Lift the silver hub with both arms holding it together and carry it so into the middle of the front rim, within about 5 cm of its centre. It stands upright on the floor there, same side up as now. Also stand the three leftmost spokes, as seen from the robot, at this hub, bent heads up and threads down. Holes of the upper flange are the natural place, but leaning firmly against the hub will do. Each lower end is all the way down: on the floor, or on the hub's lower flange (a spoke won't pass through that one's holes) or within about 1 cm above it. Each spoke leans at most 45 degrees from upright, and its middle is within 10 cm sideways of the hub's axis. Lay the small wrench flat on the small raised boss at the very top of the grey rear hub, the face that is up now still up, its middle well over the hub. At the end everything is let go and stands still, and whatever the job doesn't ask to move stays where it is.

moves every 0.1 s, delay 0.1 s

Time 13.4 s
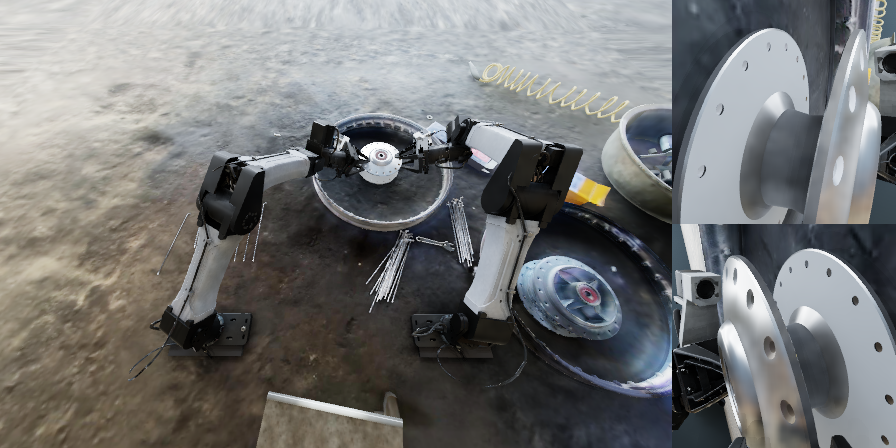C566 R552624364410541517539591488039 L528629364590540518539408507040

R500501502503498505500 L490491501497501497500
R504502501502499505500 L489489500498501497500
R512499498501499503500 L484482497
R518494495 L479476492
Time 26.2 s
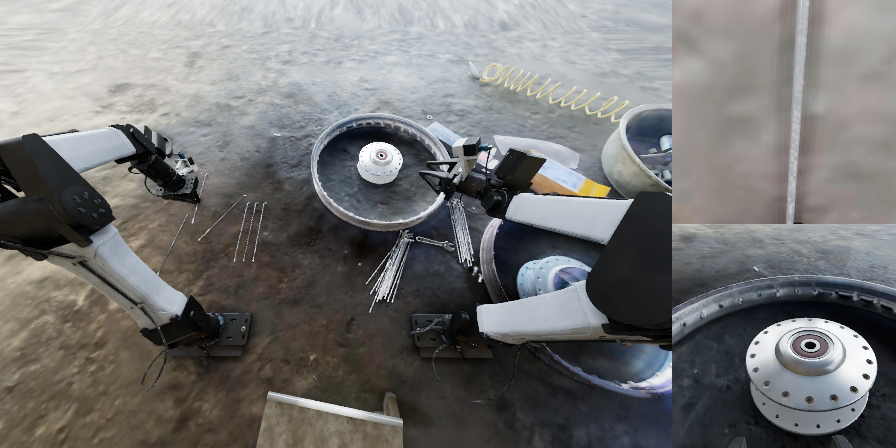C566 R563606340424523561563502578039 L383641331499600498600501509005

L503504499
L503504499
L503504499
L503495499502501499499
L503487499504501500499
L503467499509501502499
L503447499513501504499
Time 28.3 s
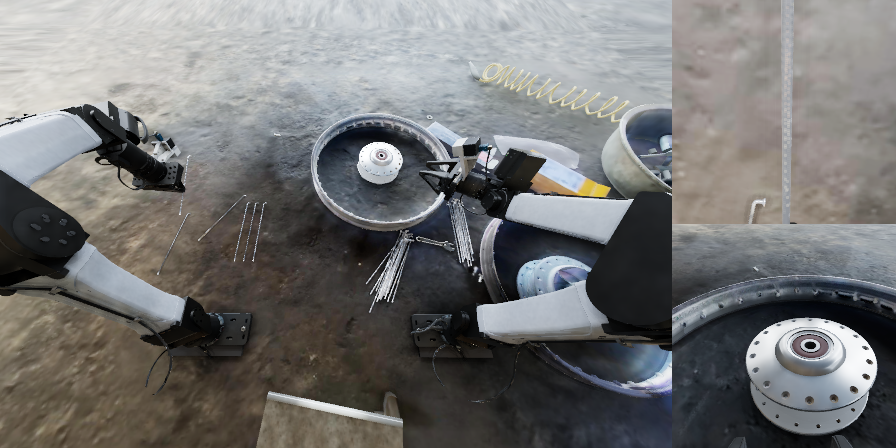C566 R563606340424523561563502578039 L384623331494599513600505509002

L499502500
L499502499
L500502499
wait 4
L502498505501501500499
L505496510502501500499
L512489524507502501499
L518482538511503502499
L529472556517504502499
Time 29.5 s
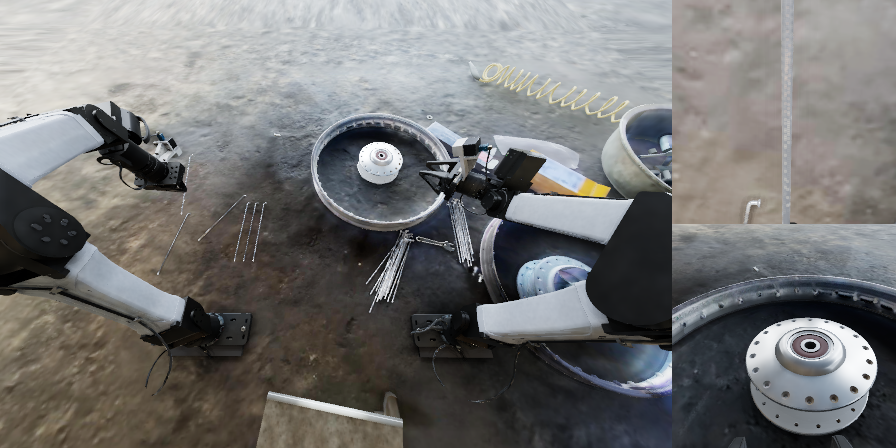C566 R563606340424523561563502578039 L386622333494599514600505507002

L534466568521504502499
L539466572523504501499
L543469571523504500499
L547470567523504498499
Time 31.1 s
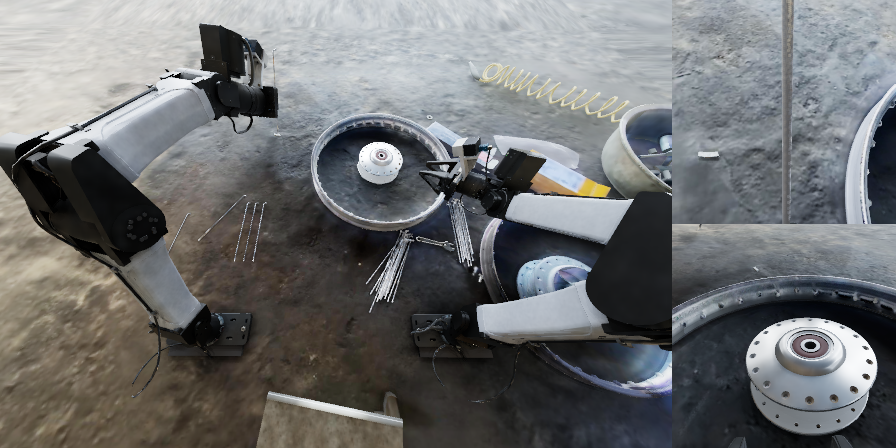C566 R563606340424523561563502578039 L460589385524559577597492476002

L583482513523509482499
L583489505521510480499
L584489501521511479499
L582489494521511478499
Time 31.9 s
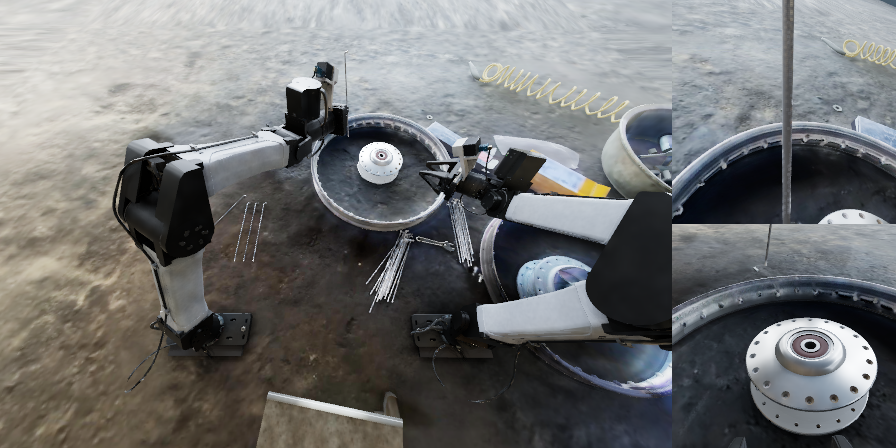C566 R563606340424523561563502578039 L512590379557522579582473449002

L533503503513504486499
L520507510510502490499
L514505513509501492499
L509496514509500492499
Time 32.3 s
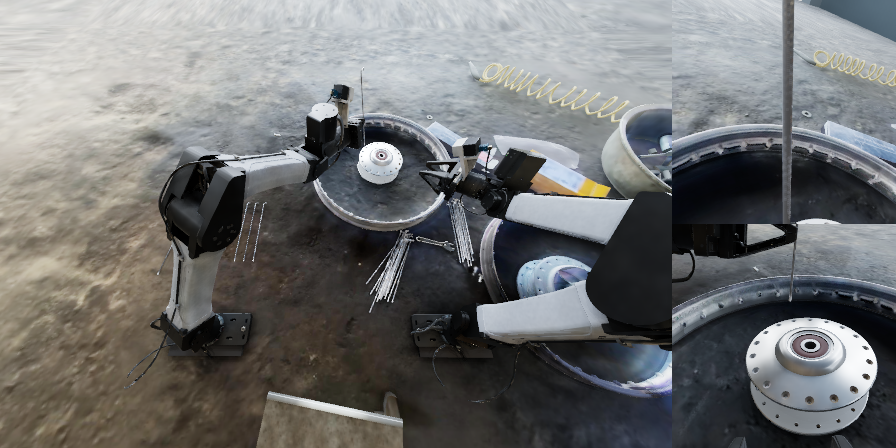C566 R563606340424523561563502578039 L522599379562514577577470443002

L506489512509500493499
L505486509508500493499
L504486507507500494499
L504486505506500495499
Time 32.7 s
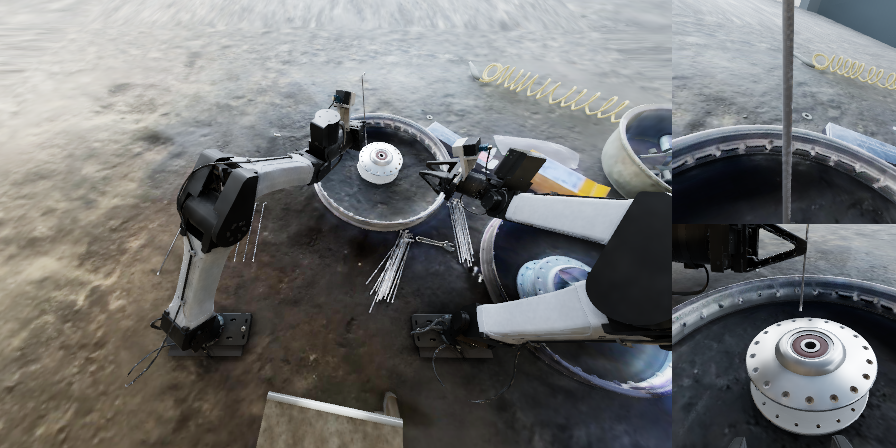C566 R563606340424523561563502578039 L524601381563511577576469442002

L503487505506500495499
L503488505506500495499
L503488505506500495499
L503488504506500495499
L502490503505500496499
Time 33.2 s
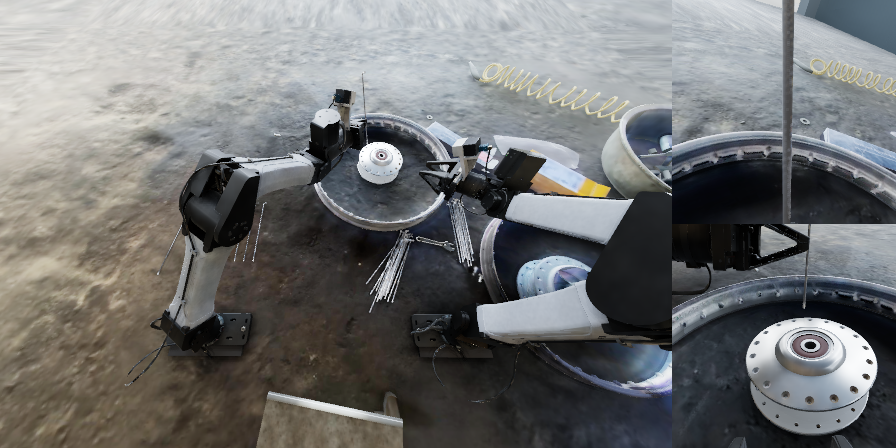C566 R563606340424523561563502578039 L524600381563508577575469442002

L501493502503500497499
L501494501
L500497501
hold
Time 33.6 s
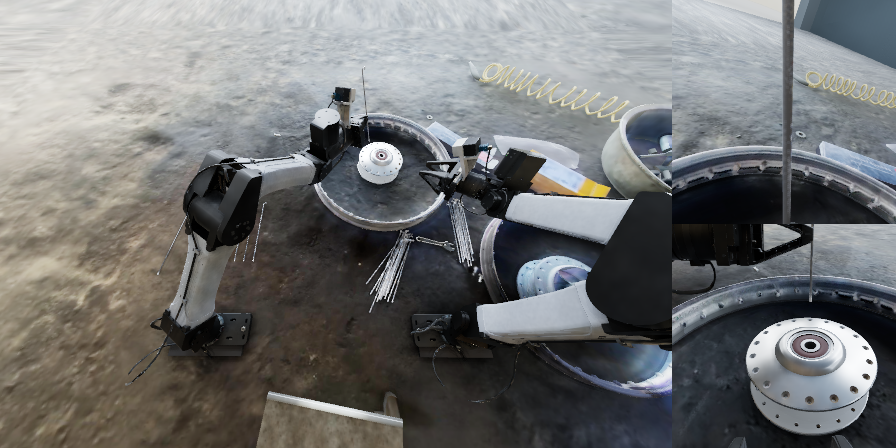C566 R563606340424523561563502578039 L525598382563503577574469441002

L500502500
L500503500
L500503500
L500503500
L500503500
L500502500
L500502500
L500502500
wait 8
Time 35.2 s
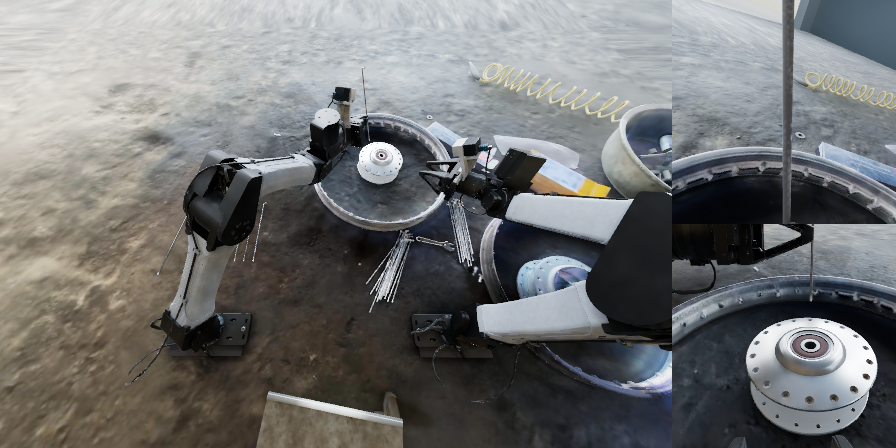C566 R563606340424523561563502578039 L525598382563503577574469441002

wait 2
L501503500
L501506500500500501499
L502508501
L502508501499500501499
L502507501
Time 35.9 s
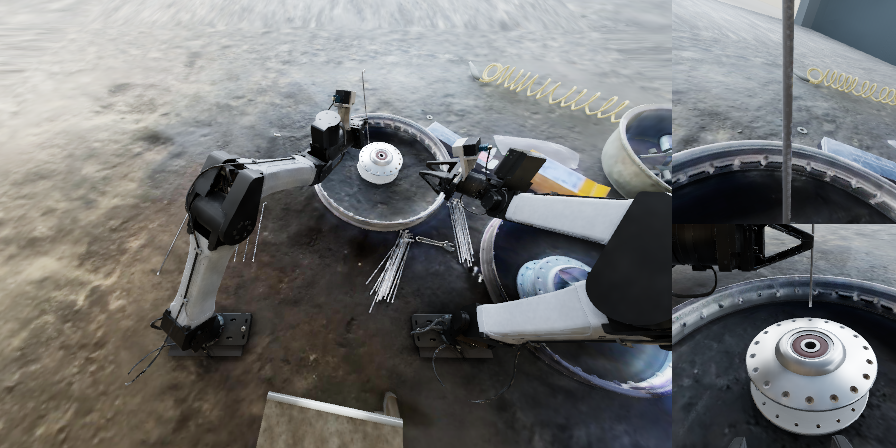C566 R563606340424523561563502578039 L525600382563505577574469441002

L501506501
L501505501500500500499
L502506501
L502502501
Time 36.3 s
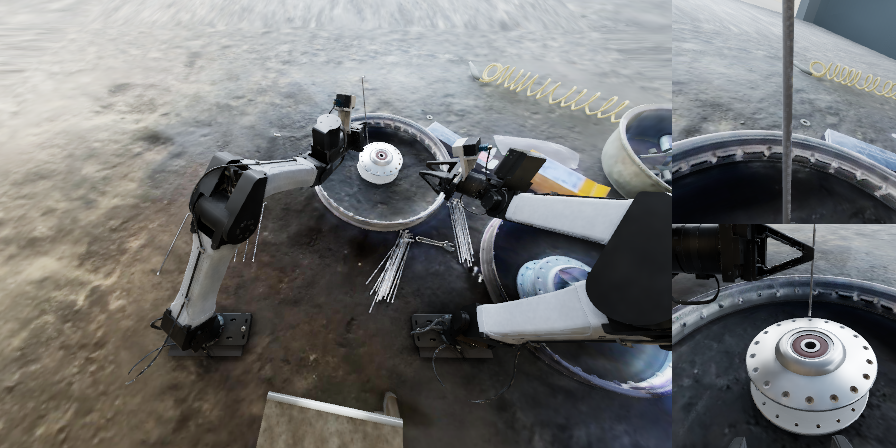C566 R563606340424523561563502578039 L525604382563507577575468442002

L501502501500500500499
L500502501
hold
L499501502
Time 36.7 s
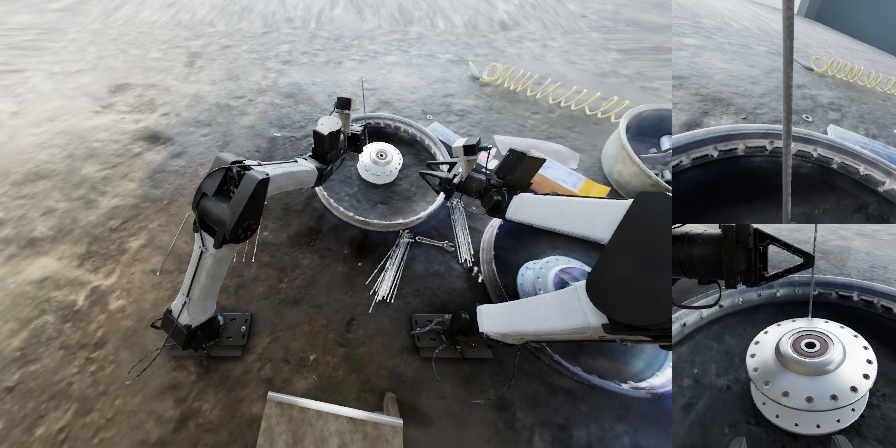C566 R563606340424523561563502578039 L525606383563508577575468442002

L499500502500499500499
L498500502
L498501502
L497502503
L497503502
L497504502
L496505503500499501499
L495505503
L494506504
L494507504499498501499
L493508505
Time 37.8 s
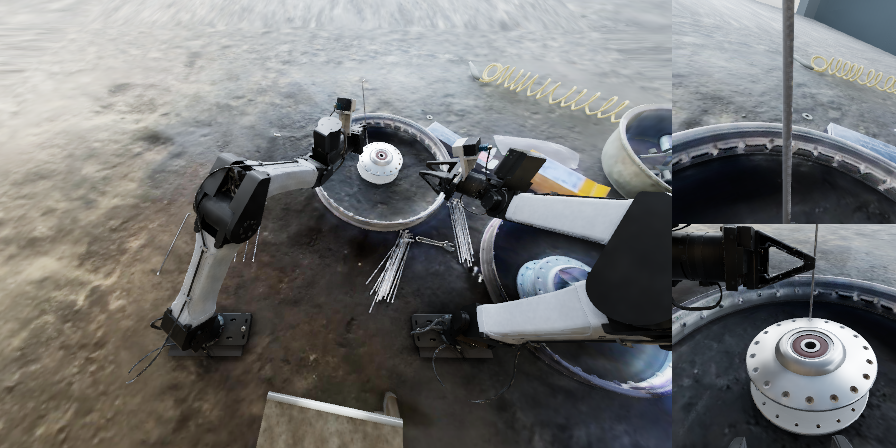C566 R563606340424523561563502578039 L525606383563508577575468442002

L492509506
L492510506
L492510506
L492510505499498501499
L493510504499498502499
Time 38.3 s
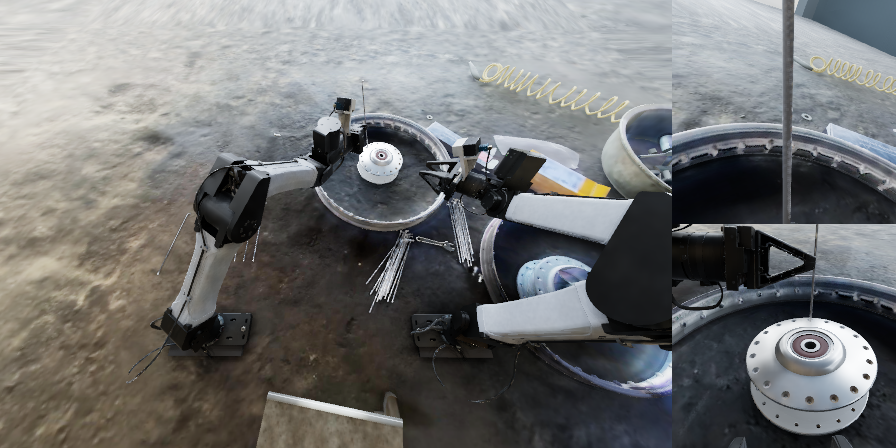C566 R563606340424523561563502578039 L525606383564508577574468441002

L493510504499498502499
L493510504499498502499
L493510504499498502499
L494509503499498502499
L497506501
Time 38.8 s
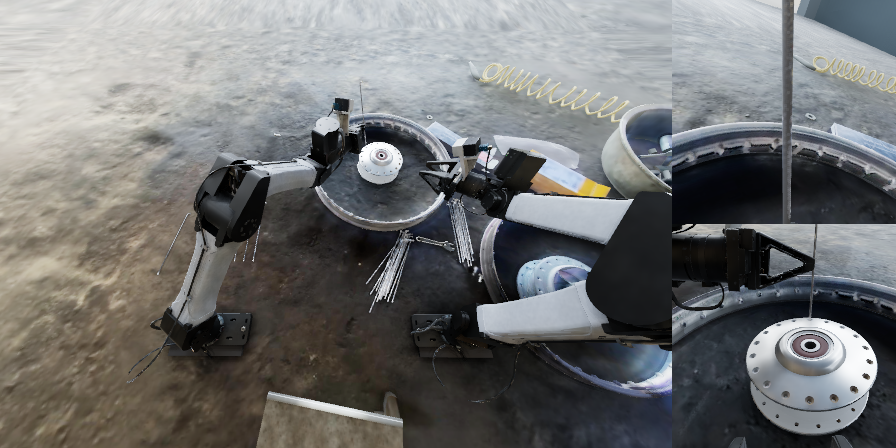C566 R563606340424523561563502578039 L524607384563508577575468442002

L497504501
L498504501
L498504501
L498504501
L497504501
L497504501
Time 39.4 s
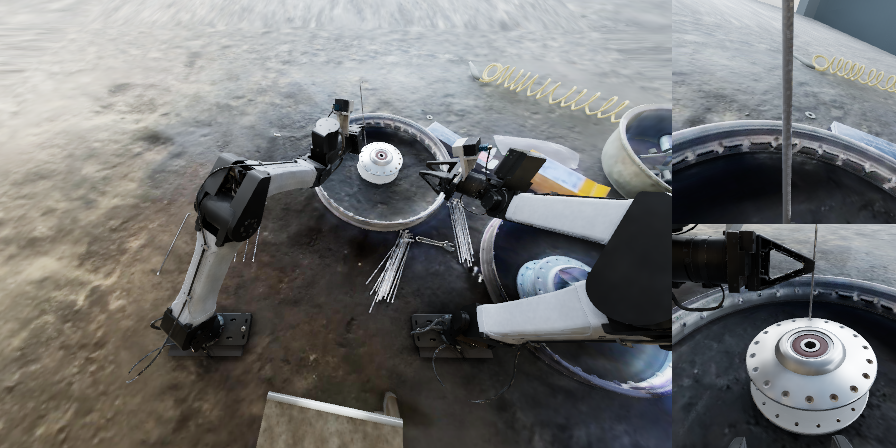C566 R563606340424523561563502578039 L524608384564508577575468441002

L497504501
L497504501
L498503501
L498503501
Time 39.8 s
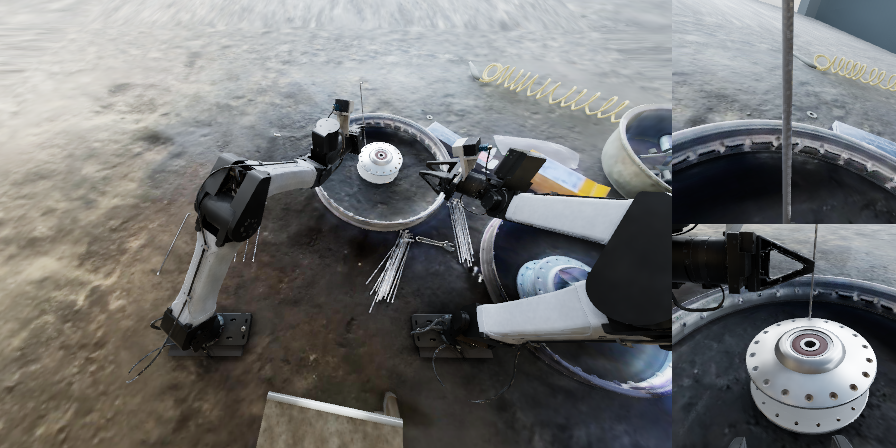C566 R563606340424523561563502578039 L524608384563508577575469442002

L498502501
L498502501
L498502500
L498502500
hold
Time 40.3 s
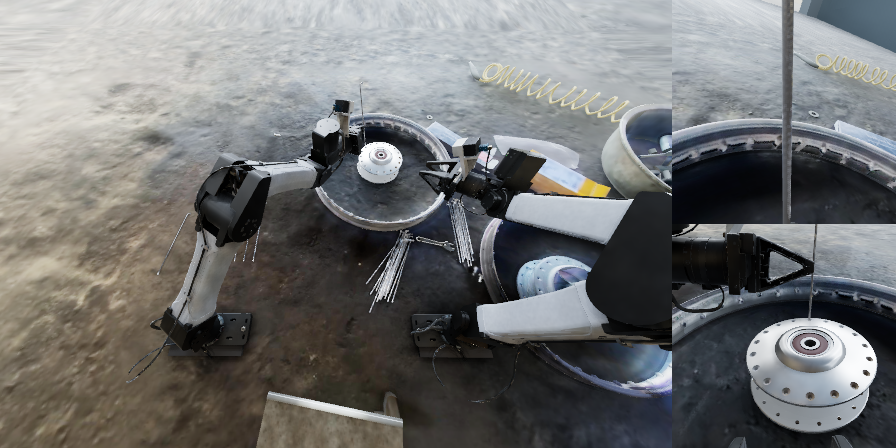C566 R563606340424523561563502578039 L524609384562509578576469443002

hold
L500497500
L500497500
L502499499
L504501498
L506503497
L508505497500502500499
L509507496
L510509495
L510511495
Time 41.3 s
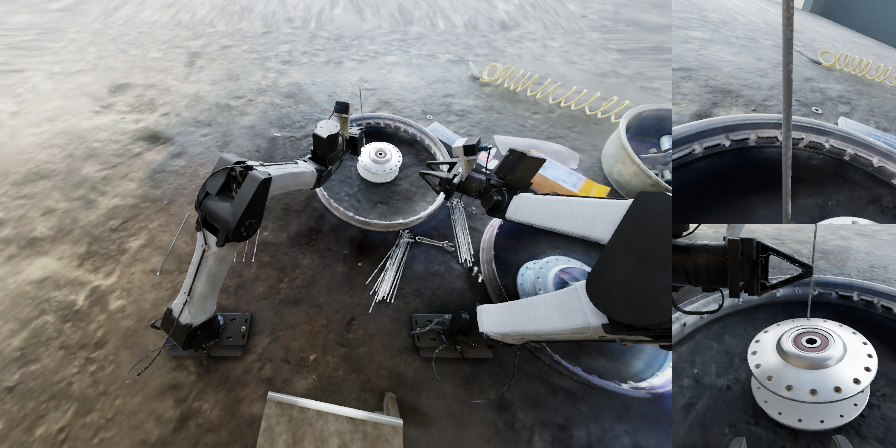C566 R563606340424523561563502578039 L524610384562510578576470443002

L510512494500503500499
L509509495501503500499
L508509495501504500499
L508510495501504499499
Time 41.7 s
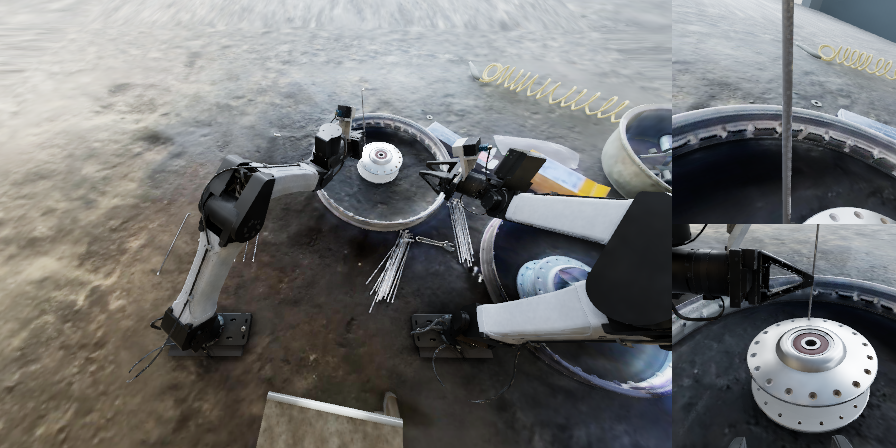C566 R563606340424523561563502578039 L525612383562511577576470443002

L508510495501504499499
L508511495501503499499
L508512494
L507509495
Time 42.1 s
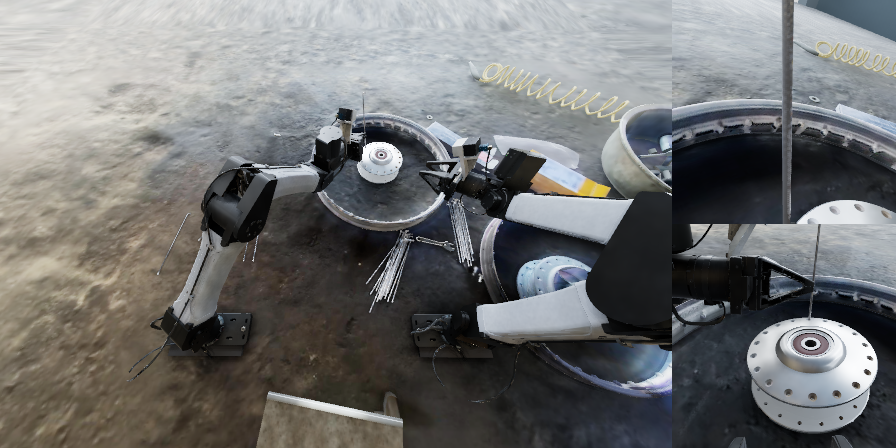C566 R563606340424523561563502578039 L526614382564511576576471441002

L506507496
L505503497
L505502497
L505502497
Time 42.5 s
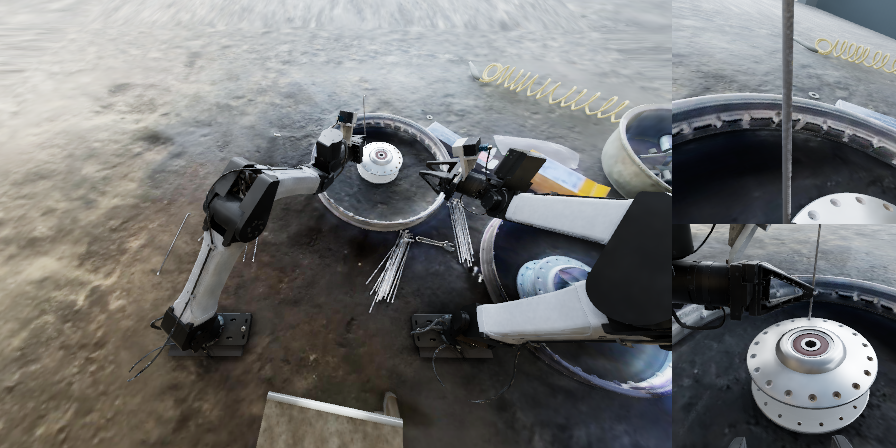C566 R563606340424523561563502578039 L526616382564511576576471441002

L504502497
L504501497
L503499498
L502497499
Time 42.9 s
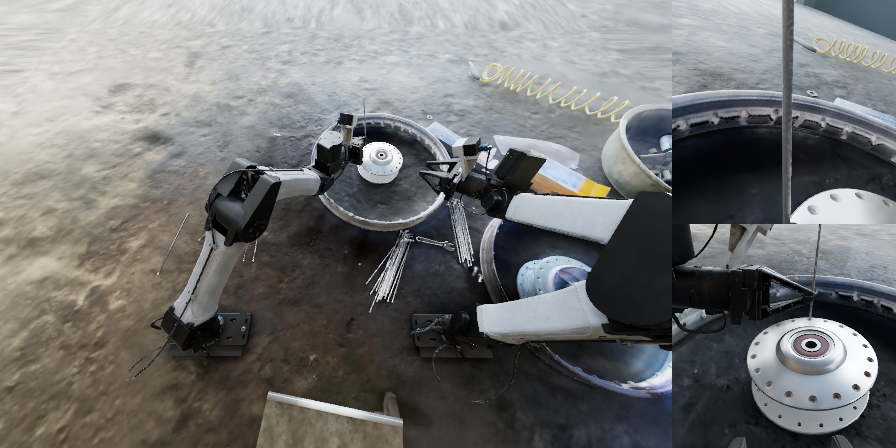C566 R563606340424523561563502578039 L526617381564511576575471441002

L502497499
L502497499
L502497499
L502497499
L502497499
L502497499
L502497499
L502497499
L502497499
L502497499
L502497499
L502497499
L502497499
L501497499
L501497500
L501497500
L501496500500501500522
L501495500500501500522
L501495500500501500515
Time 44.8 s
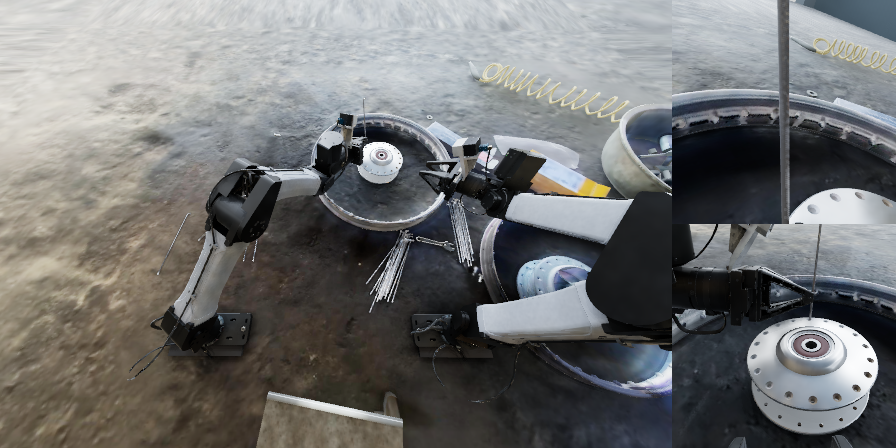C566 R563606340424523561563502578039 L526617381564511576575470441015

L500494500
L492486490499500501500
L484479480498500502500
L472464470496500504500
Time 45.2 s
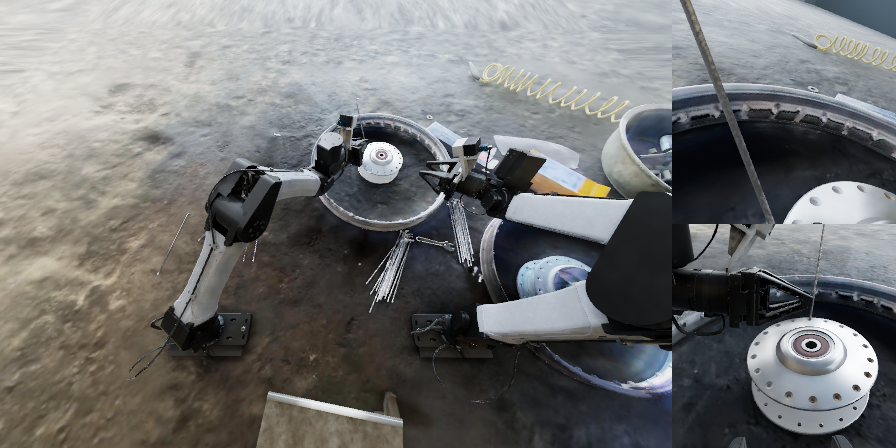C566 R563606340424523561563502578039 L525620380564514576576470442023

L466438468498499504500
L453431475498498508500
L443439482498496512500
L429464492496494518500
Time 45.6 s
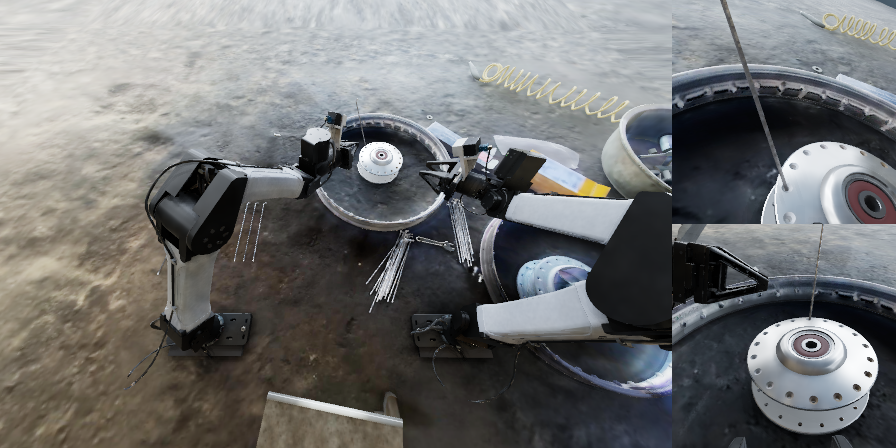C566 R563606340424523561563502578039 L514609370561523575578471445023

L420489497494492523500
L416506497492492526500
L415510494492492527500
L416507487492494527500
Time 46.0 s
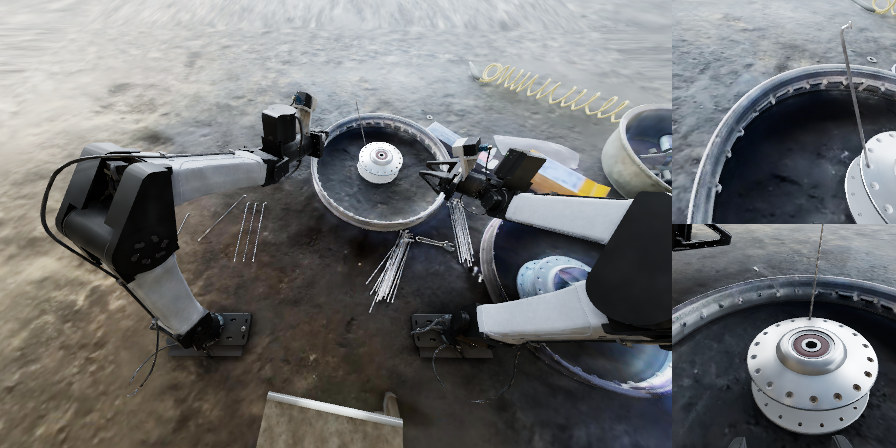C566 R563606340424523561563502578039 L489604371548537579588484454023

L417501482493495526500
L417498475492495526500
L417499470491496525500
L419502462490497525500
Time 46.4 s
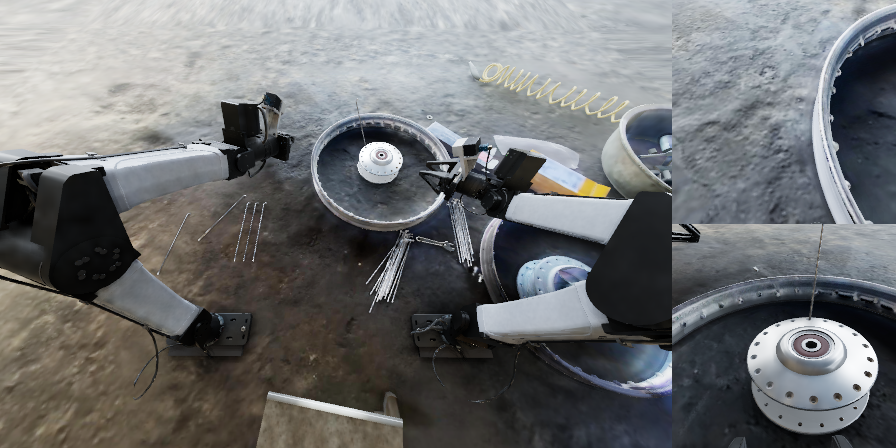C566 R563606340424523561563502578039 L462607368531553579592502462023

L421504457488498524500
L425506450486499523500
L429506446485499522500
L434507438483500521500
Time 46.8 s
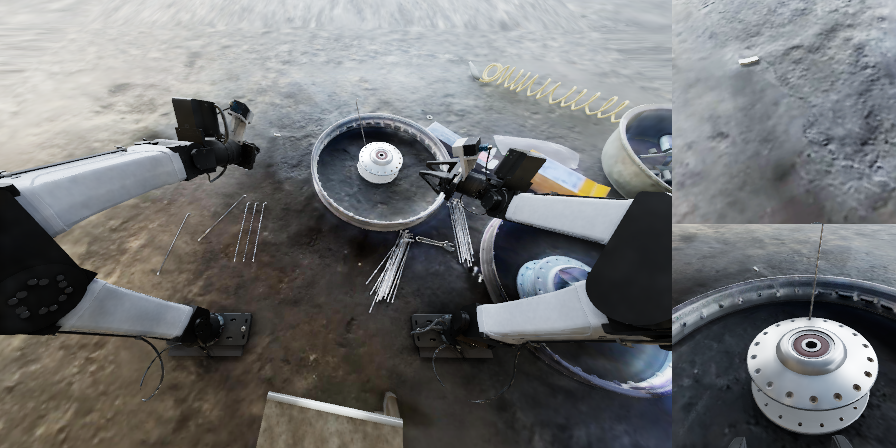C566 R563606340424523561563502578039 L436608358514566573592517466023

L438509433482501520500
L443510427480503518500
L447511423479503517500
L454511418478504515500
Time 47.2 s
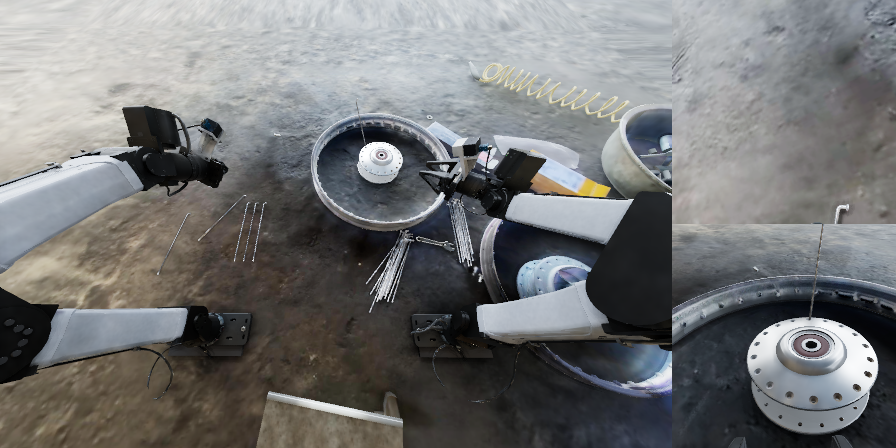C566 R563606340424523561563502578039 L415611340500578562590528465023

L460512414477505513500
L469516417476506510500
L476520421475506507500
L487524436476506503500
